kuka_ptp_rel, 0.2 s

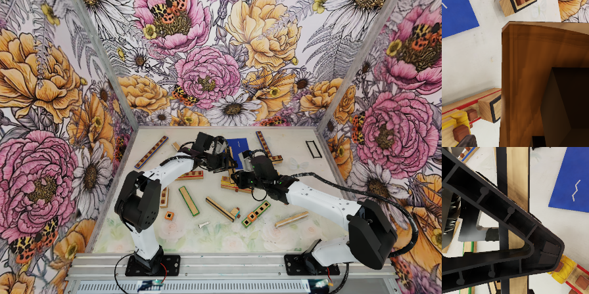R joints 40 82 52 -6 -9 29, 304 -13 156, 51 63 -59, 42 -78 -47, 15. L joints -27 104 76 -23 41 -30, 354 -2 156, 13 -81 -58, -27 -59 76, 55. Camera -124 54 866, 64 -1 -77, -1 -100 1

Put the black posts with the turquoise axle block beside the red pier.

R: PTP_REL {A1 0.12, A2 -0.05, A3 0.00, A4 0.05, A5 0.06, A6 0.07}
R: GRIP(0.0)
L: PTP_REL {A1 0.08, A2 -0.08, A3 -0.08, A4 0.00, A5 -0.05, A6 0.03}
L: GRIP(55.0)
